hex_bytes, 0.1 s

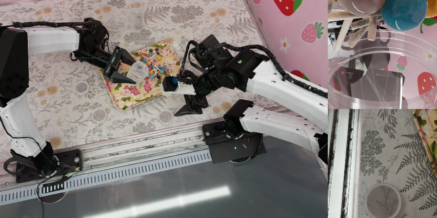R 40 594 253, -67 73 -16, -21 3 98, 76. L -89 596 355, 91 26 -31, 35 -12 93, 54. Camera 710, 1 93 36, 100 -1 0

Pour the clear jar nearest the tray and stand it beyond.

8008008008017FF80C3287F07EE7E87E07FA7E6952
